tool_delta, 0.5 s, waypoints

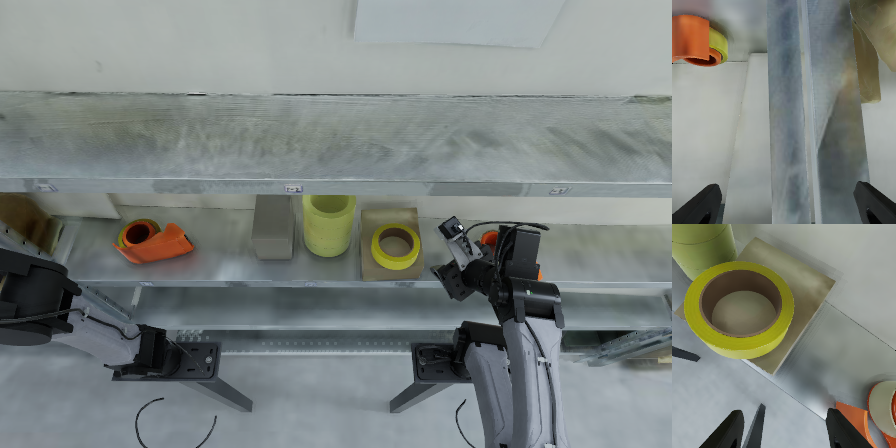R 242 721 337, -31 74 59, 82 -10 56, 57. L -612 629 273, -2 55 83, -100 -4 0, 92. Camera 869, 2 86 51, 100 -2 0

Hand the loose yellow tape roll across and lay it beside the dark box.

R539445528506517504499 L500500500
